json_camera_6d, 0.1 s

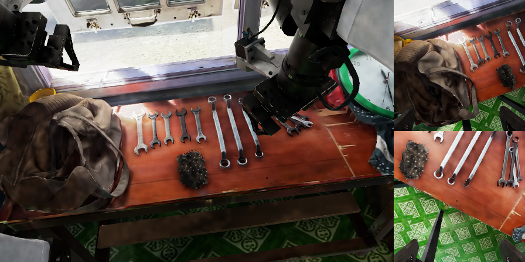R 139 -27 472, -1 44 90, 80 -53 27, 89. L -247 -113 457, 15 24 96, 98 9 -18, 95. Camera 558, -6 -66 -75
{"right": {"position": [0.139, -0.027, 0.472], "rotation": [-0.593, -0.727, 0.346, 0.805, -0.530, 0.267], "gripper": 0.089}, "left": {"position": [-0.247, -0.113, 0.457], "rotation": [0.131, -0.967, 0.218, 0.980, 0.093, -0.176], "gripper": 0.095}}

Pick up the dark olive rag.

{"right": {"position": [0.110, -0.022, 0.487], "rotation": [-0.716, -0.621, 0.320, 0.698, -0.628, 0.344], "gripper": 0.089}, "left": {"position": [-0.247, -0.113, 0.457], "rotation": [0.131, -0.967, 0.218, 0.980, 0.093, -0.176], "gripper": 0.095}}
